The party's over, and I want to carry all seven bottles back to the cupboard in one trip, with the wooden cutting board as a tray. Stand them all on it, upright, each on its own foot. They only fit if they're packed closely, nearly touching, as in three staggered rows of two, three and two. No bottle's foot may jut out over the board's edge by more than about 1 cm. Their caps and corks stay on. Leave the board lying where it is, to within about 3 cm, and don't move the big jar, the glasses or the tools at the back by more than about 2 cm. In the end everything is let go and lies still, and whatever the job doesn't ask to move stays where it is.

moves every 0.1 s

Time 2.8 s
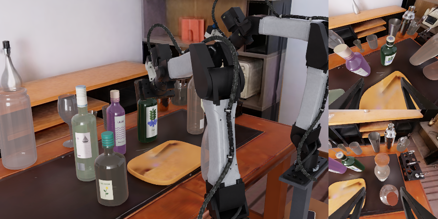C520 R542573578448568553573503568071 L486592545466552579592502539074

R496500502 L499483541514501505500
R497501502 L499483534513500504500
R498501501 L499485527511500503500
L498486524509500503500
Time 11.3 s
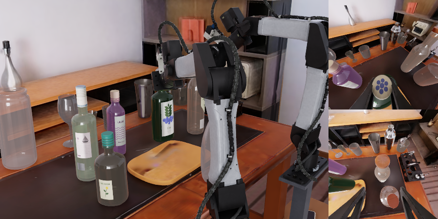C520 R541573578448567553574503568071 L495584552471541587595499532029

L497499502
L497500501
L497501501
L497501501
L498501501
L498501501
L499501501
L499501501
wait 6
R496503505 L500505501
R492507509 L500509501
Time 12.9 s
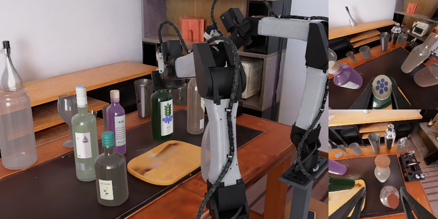C520 R541574579449567553574503568071 L495583552471540587595499532029

R485512517 L500516501
R480513523 L500523500498500499490
R477509526502500503500 L501530499497500499490
R476502527503500504500 L502536498495500499490
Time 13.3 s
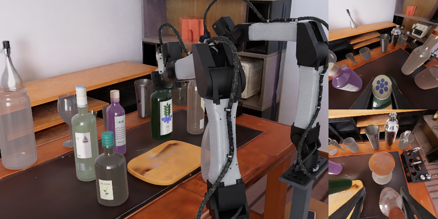C520 R536584584452572550574503567071 L495584553470537588595499532029

R478494526505500505500 L502534497495500499490
R480490524506501506500 L502529497495500499490
R484489520505501505494 L502521497497500499490
R486490517505501505494 L502516497
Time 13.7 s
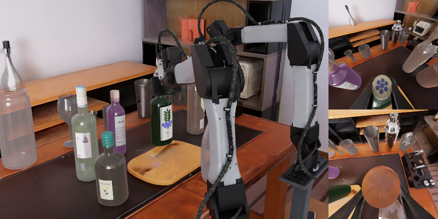C520 R532586589451571550574503567067 L494589553470539587595500533029

R488488514504501505488 L502515497
R490488511504500504491 L503516496497500499490
R492487509504500504495 L503517496496500499490
R493487508504500504500 L503518495496500499490
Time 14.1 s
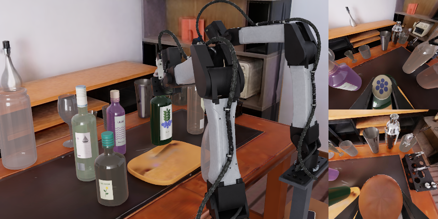C520 R530587591451571551574503567057 L494589553470539587594500533029

R494487507504501504500 L503520496496500499490
R495487507504501504500 L503519497497501499490
R495488507503501503500 L502513500
R495488506503500503500 L501508501
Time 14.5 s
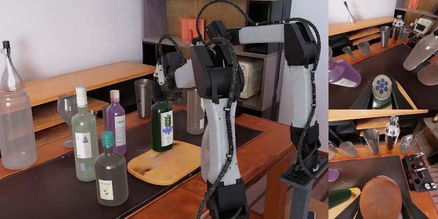C520 R530586591450570552574503567057 L495594552470541586594500533029

R495489505503500503460 L501507501500500500526
R497493503502500502460 L501506500499500500526
R499497502501500501463 L501507500499500499523
R499497502501500501465 L503521495492501497500
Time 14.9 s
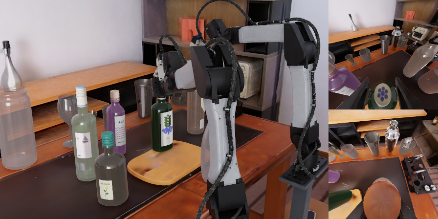C520 R529584592449568552574503568036 L494587554469530590594500533054

R499497502501500501465 L503530492488501496500
R499497502501500501465 L504534491486500496500
R499497502 L503534490486500496500
R499484502 L504532487486500496500
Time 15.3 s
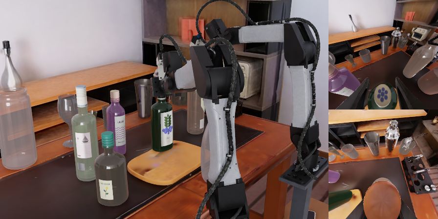C520 R529584592449568552574504568036 L494587554469531590595500533054

R499470502 L505529484487500496500
R500456501 L507523478489500496500
R502442499502500502490 L508518472490501497500
R503442498505500504490 L507515474491501497500
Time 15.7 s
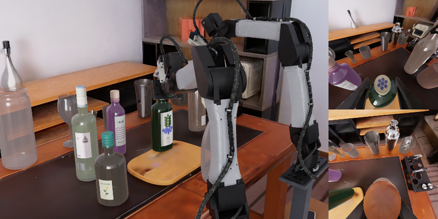C520 R528578593451572549574504567036 L495589550469534589594500533054

R503453498506501505490 L507512470491501497500
R503470498505501504490 L508514465491501497500
R504480497503500503490 L505517460489500497500
R503479498504500504490 L501516459489500497500
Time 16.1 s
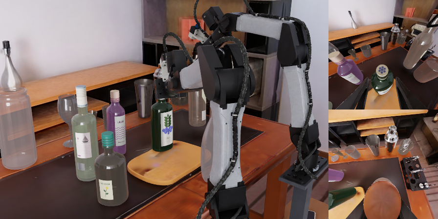C520 R529575592452573549574504567036 L497586542470534589595500533054

R495470496505498505490 L490514464489497497508
R489464493506497506490 L481517468487495496508
R484459481506493505490 L476520476487494495509
R480460469505490505490 L473521481486494495505
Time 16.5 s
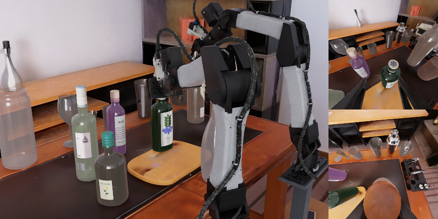C520 R526570589449571549572504570036 L490584535464538585592500539064

R483469469503490504490 L478516486489495496500
R489475463502489503490 L477514492490495496505
R495475459502489503490 L475519495489495495505
R498472454504488503490 L471522497488494495500
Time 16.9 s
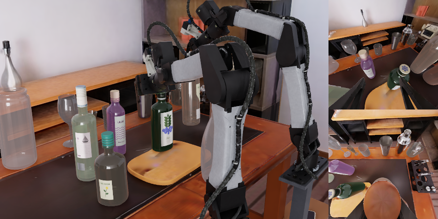C520 R521569580446573542565505576036 L482581534459538583590500544070

R499471448504487504490 L469524499488494494500
R499472445504486505490 L470526500488494494500
R499476447504486506490 L471526501488493494500
R499483453503487505490 L475526500488494494500
